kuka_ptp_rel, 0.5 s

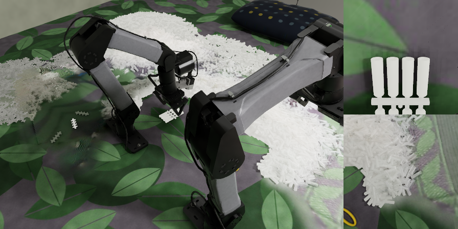R joints -13 75 99 -84 -6 -12, 272 -269 316, 50 1 -87, 1 -100 0, 92. L joints -9 69 37 -50 -1 -10, 197 207 44, 14 0 -99, 2 -100 0, 83. Camera -292 -412 733, 46 58 -68, 78 -62 0

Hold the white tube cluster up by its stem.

L: PTP_REL {A1 0.00, A2 0.17, A3 -2.86, A4 3.14, A5 0.00, A6 -0.01}
L: GRIP(84.1)
